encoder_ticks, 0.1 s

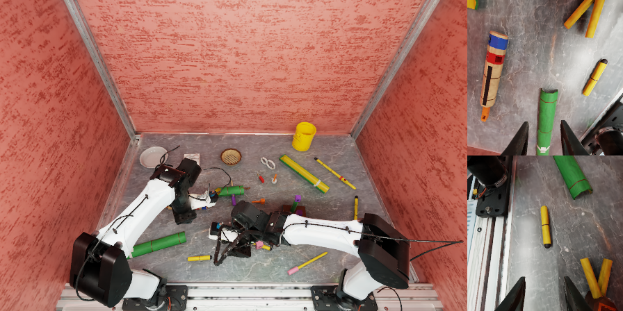R joints 62 94 57 -17 -23 -17, 133 82 92, -10 65 -76, 99 -1 -14, 36. L joints -22 81 67 -74 1 46, 221 213 138, 2 -2 -100, -93 -38 -1, 33. Camera -116 61 883, 63 -1 -77, 0 -100 1
2753,3118,2694,1851,1786,1858,36,1797,2971,2812,1206,2059,2568,33

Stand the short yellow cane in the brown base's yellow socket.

2774,3161,2671,1980,1819,1832,36,1797,2971,2812,1206,2059,2568,34
